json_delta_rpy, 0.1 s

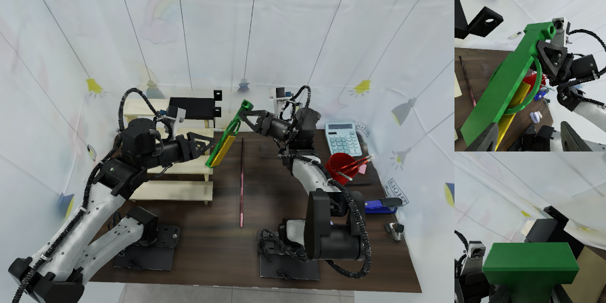R 310 -64 278, 41 91 2, 54 -23 -81, 34. L 197 38 286, 49 -82 -29, -32 -48 81, 62. Camera -166 -42 855, 51 3 -86, 6 -100 0

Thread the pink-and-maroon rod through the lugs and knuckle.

{"right": {"position": {"x": 6.5, "y": -0.2, "z": -3.9}, "rotation": {"roll": -2.5, "pitch": -3.0, "yaw": 0.9}, "grip": 0.00}, "left": {"position": {"x": -3.4, "y": -4.9, "z": -3.0}, "rotation": {"roll": 3.1, "pitch": -0.6, "yaw": 1.7}}}
